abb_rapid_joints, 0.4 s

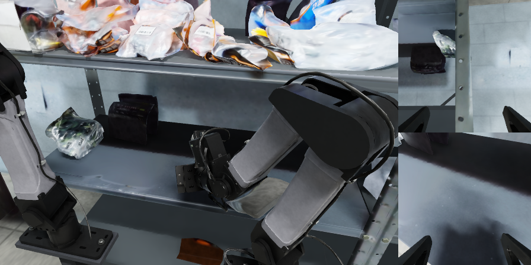R joints 50 74 14 27 17 14, 235 -17 59, 72 43 -54, 48 -88 -5, 88. L joints 95 93 83 -87 55 -78, 110 509 230, 82 0 -58, 2 100 3, 92. Camera -329 -153 531, 84 19 -51, 22 -97 0
T_ROB_R: MoveAbsJ [49.9,74.4,13.5,27.5,16.7,13.7], vmax, fine, tool0;
T_ROB_R: g_MoveTo 87.8;
T_ROB_L: MoveAbsJ [95.4,93.3,83.2,-87.3,55.4,-78.0], vmax, fine, tool0;
T_ROB_L: g_MoveTo 92.0;

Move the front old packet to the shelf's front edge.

T_ROB_R: MoveAbsJ [55.0,93.2,19.7,55.2,22.9,13.1], vmax, fine, tool0;
T_ROB_R: g_MoveTo 82.6;
